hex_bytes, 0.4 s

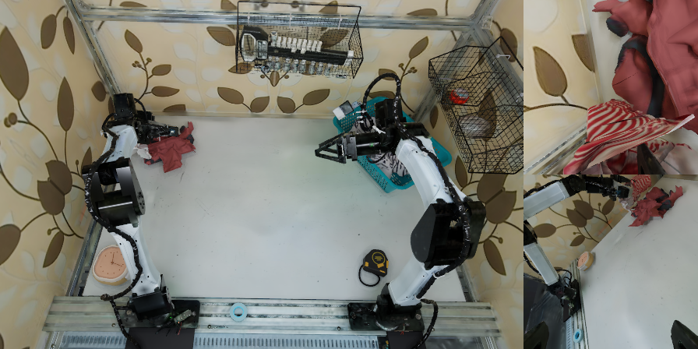R 169 675 525, -94 32 9, 29 66 70, 94. L -369 823 732, -1 72 69, -11 68 -72, 34. Camera 961, 1 84 55, 100 -1 0

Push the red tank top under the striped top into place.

80080080080080080000D9A58108E07A57E180AFFF
